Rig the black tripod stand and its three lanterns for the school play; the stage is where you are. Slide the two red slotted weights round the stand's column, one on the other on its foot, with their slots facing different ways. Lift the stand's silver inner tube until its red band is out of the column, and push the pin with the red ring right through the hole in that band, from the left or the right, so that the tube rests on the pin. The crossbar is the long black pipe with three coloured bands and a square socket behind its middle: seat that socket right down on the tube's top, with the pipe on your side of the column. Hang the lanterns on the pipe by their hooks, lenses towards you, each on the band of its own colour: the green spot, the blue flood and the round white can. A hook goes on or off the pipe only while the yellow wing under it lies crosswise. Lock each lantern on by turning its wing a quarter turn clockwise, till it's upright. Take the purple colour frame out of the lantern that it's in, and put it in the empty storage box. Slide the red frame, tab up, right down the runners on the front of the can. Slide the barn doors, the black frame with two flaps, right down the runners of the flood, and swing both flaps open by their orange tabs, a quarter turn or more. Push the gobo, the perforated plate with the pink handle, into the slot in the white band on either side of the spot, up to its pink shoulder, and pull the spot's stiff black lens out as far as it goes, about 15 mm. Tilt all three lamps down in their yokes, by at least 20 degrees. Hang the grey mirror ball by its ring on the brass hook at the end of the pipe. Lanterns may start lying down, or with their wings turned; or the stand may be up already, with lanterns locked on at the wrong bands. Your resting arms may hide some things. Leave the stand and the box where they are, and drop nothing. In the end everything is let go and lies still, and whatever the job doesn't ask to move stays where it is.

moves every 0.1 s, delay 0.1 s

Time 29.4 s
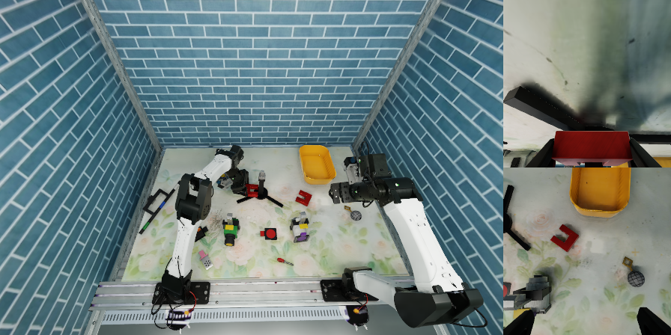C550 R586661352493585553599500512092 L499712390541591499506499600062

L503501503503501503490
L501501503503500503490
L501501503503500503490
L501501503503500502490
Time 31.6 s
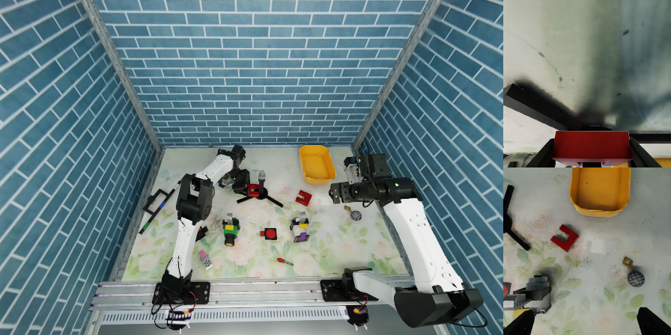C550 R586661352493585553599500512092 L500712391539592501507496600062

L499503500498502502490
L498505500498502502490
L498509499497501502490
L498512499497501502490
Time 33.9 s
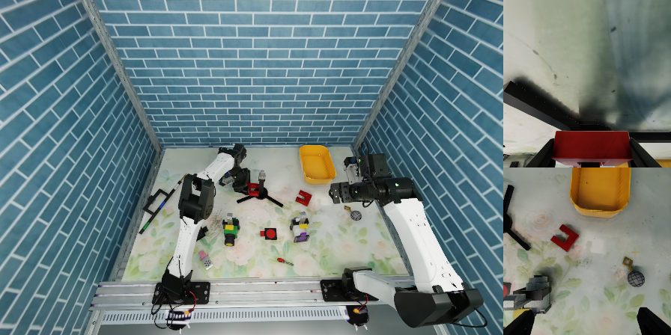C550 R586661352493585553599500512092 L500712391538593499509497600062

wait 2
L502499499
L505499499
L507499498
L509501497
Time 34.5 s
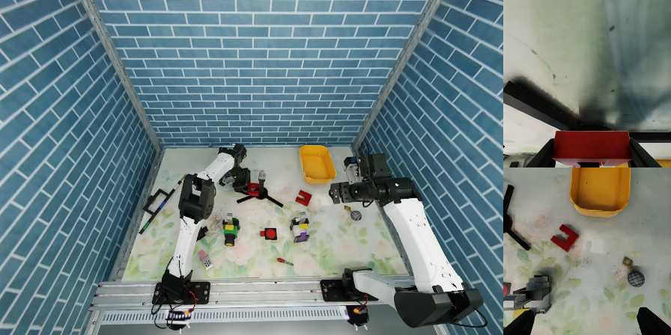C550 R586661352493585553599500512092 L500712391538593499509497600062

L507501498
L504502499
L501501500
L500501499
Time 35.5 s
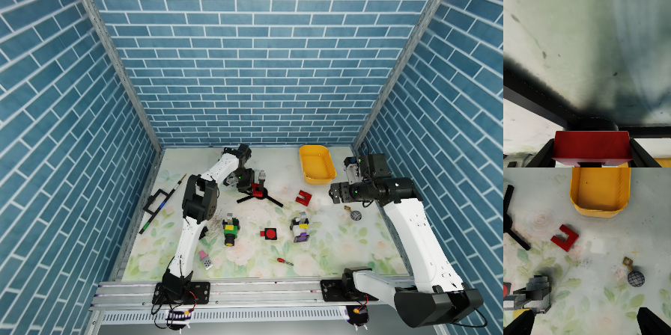C550 R586661352493585553599500512092 L505712391538593499511497599062

L510501499
L510501499
L507504498
L505506499
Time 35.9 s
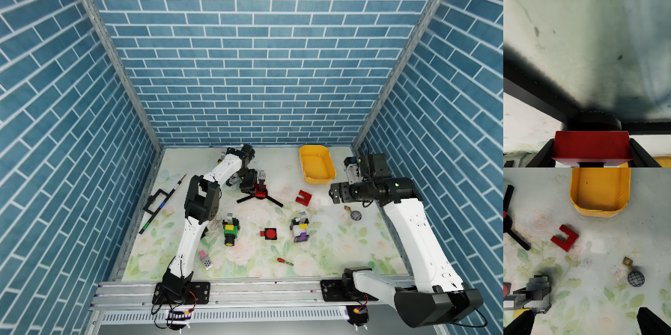C550 R586661352493585553599500512092 L508712390538593499511497599062

L503508500
L502511500
L502509500
L501507500
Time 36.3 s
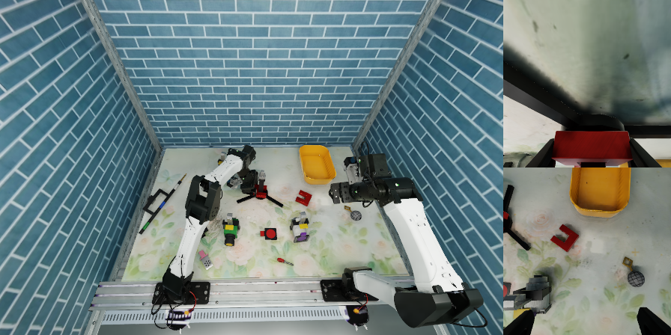C550 R586661352493585553599500512092 L509713390537593498511497599062

L501507499
L501507498
L500507498
L500507498
L500507498
L501507498
L500507498
L500506497
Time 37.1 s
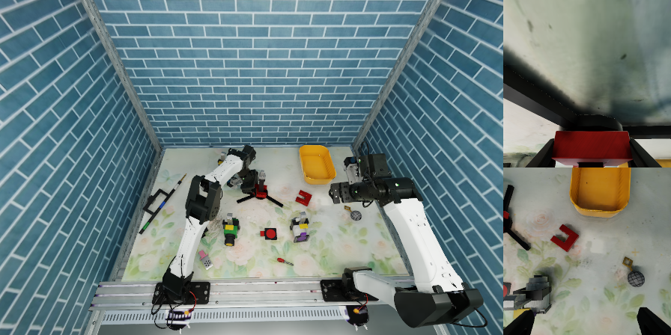C550 R586661352493585553599500512092 L509713390538593499511497599062

L500506497
L500505497
L500505497
L500505497
L500505497
L501505497
L500505497
L500505497
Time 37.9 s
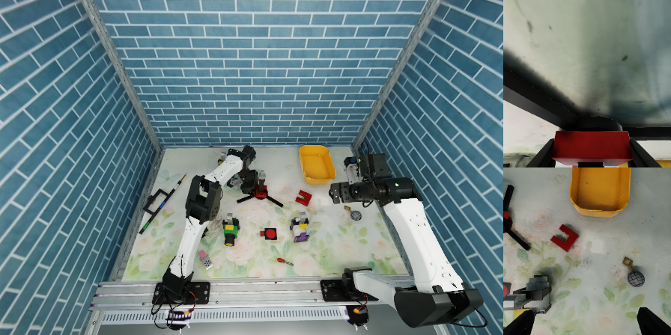C550 R586661352493585553599500512092 L509714390538593499510497599062

L500505497
L500505497
L500505497
L500503498500500500514
L500501500500500500514
L500500500501500501513
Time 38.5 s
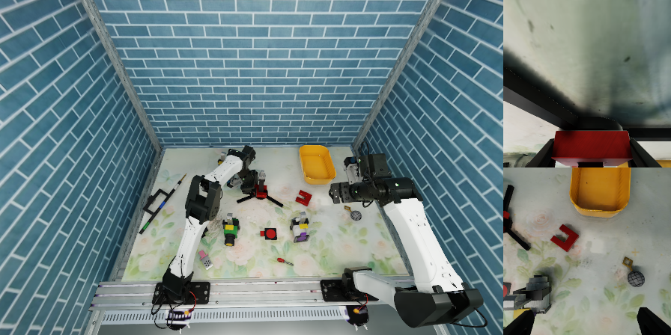C550 R586661352493585553599500512092 L509714390538592499509497600068

L498499499
L497499498
L496499498
L495494498
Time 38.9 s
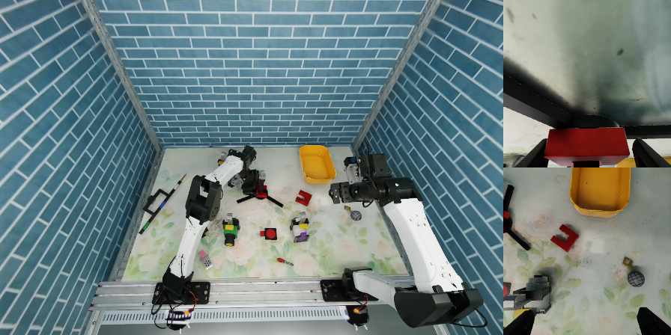C550 R586661352493585553599500512092 L510714391539592500510495599075

L494489499
L492481499
L490475500
L486475498
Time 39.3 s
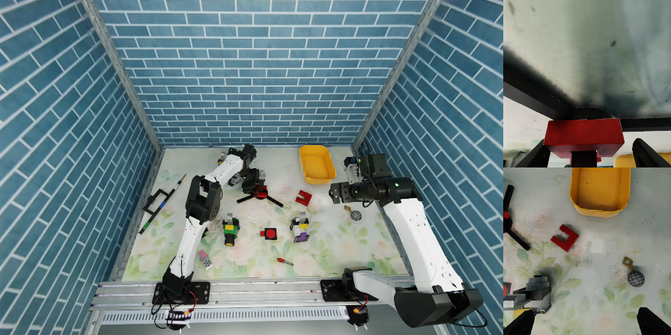C550 R586661352493585553599500512092 L511711392540592501510495599075

L485475497498500502500
L484480496497500503500
L483482497498500502500
L485488497498500502500
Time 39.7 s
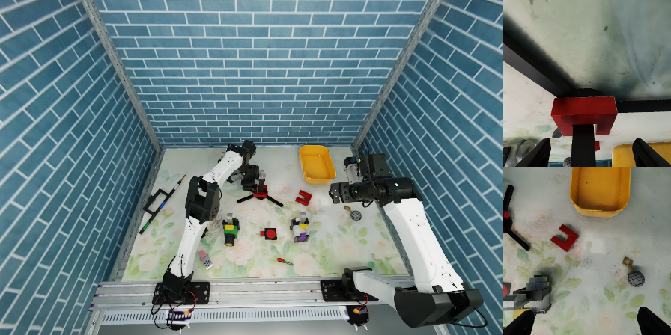C550 R586661352493585553599500512092 L510705392540592501510495599075

L487493496498501503500
L489493496498501503500
L490493497
L490496498
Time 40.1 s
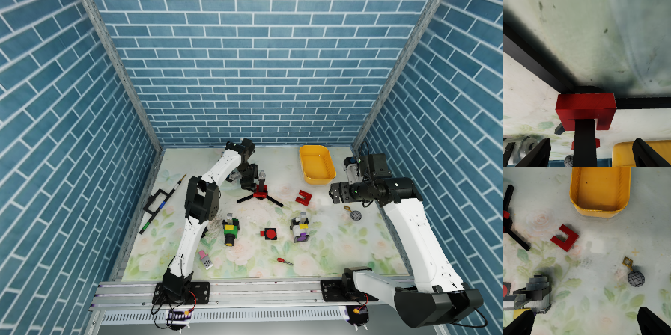C550 R586661352493585553599500512092 L509703392540592500510495599075

L490498497
L490498498
L490498498
L490498498
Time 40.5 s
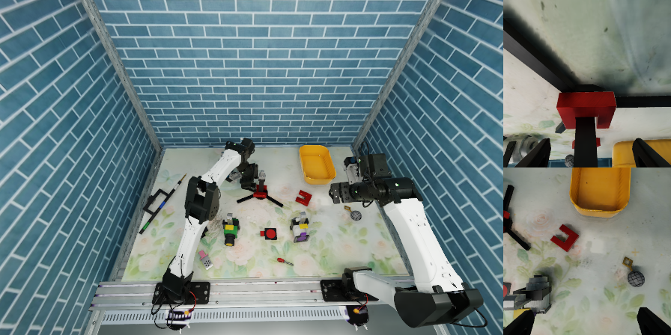C550 R586661352493585553599500512092 L509703391540592500510496599075

L490498499
L490498499
L490498499
L491498499
L491498499
L491498499
L490499498
L490499499
R500505502502498501500 L490499499
R500510504504495502500 L490499498
R500522508507489504500 L491499498
R500528512511483506500 L491499498
R498536519516474508500 L490499499
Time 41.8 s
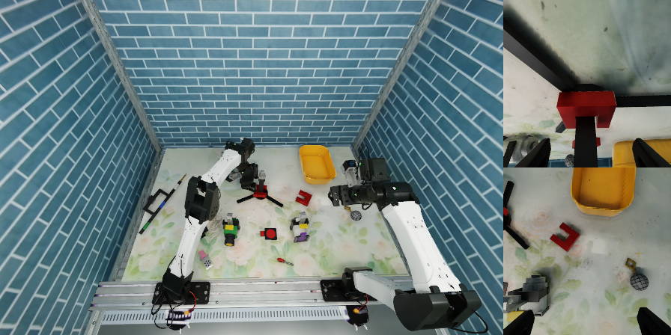C550 R587667352490584553599502515092 L509703391540592500510496599075

R495539525520467510500 L490499499
R492540529524462511494 L490499498
R489539532527459512495 L491499498
R488537532529459512495 L490499498
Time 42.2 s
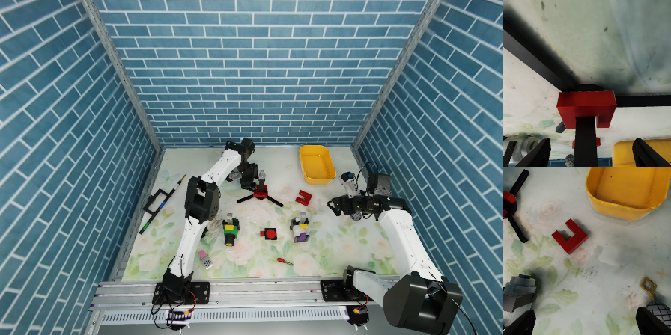C550 R589688358464575555590512541087 L509703391540592500510496599075

R489535530530460512500 L490499498
R490529526530463511500 L490499499
R491525522530465510500 L490499498
R491519517527470509500 L491499498
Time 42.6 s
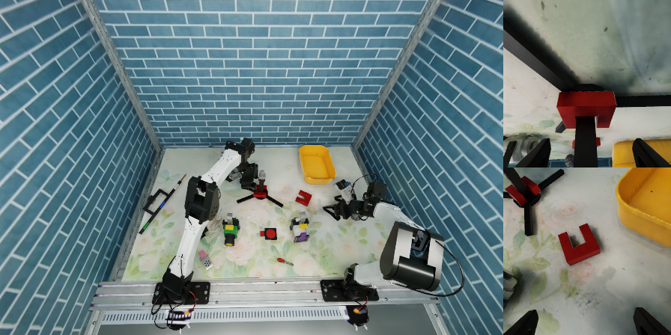C550 R589703365441562552573514567086 L509703391540592500510496599075

R493514513524474509500 L490499499
R490507515521480507500 L490499499
R487505516518484507500 L490499498
R482503512512490506500 L490499498
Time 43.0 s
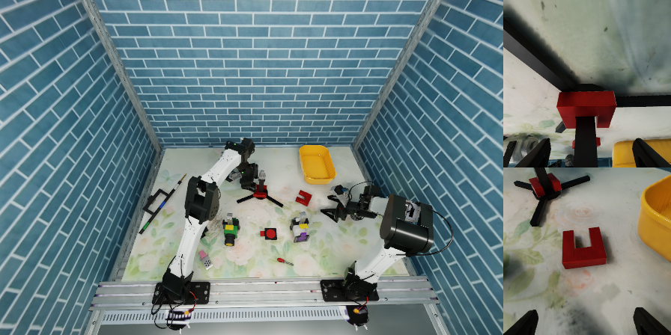C550 R587712370426549546555506583086 L509703391540592500510496599075

R480502510508493505500 L490499498
R482498507506496505500 L490499498
R486500503502498505500 L490499499
R491502498499499506500 L491499499
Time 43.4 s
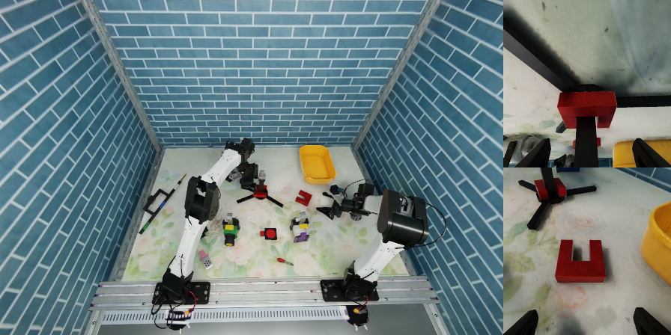C550 R583713375423544546549496587086 L509703391539592499510496599075

R493502496497499506500 L493499500
R494503494496499506500 L495499500
R493502493496499506500 L496498501
R494502494496499506500 L496499501
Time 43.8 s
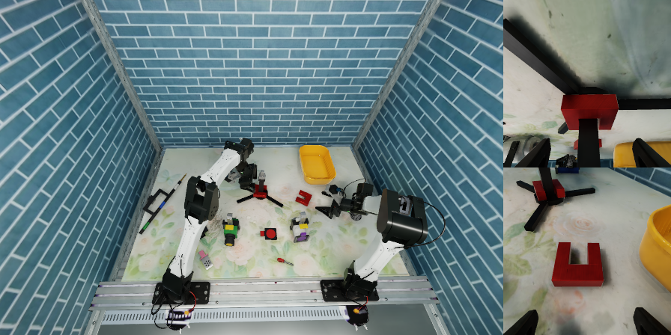C550 R582713376423544546549495587086 L508703391539592499510497599075

R494502493496499506500 L496499501
R493502493496499506500 L496499501
R493502493496499506500 L496499501
R493502493496499506500 L496499501
